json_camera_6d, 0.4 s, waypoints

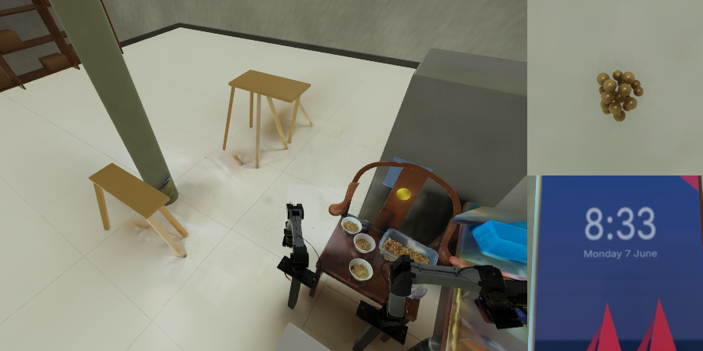R 822 474 888, 57 60 56, -3 70 -71, 91. L 191 514 1831, 7 63 77, 97 14 -20, 56. Camera 1265, 0 -74 -67
{"right": {"position": [0.822, 0.474, 0.888], "rotation": [0.819, -0.389, -0.422, -0.033, 0.701, -0.712], "gripper": 0.091}, "left": {"position": [0.191, 0.514, 1.831], "rotation": [0.239, -0.762, 0.602, 0.969, 0.144, -0.201], "gripper": 0.056}}

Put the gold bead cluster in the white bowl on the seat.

{"right": {"position": [0.801, 0.447, 0.868], "rotation": [0.764, -0.438, -0.474, -0.028, 0.711, -0.702], "gripper": 0.092}, "left": {"position": [0.202, 0.522, 1.883], "rotation": [0.239, -0.769, 0.593, 0.969, 0.153, -0.191], "gripper": 0.055}}
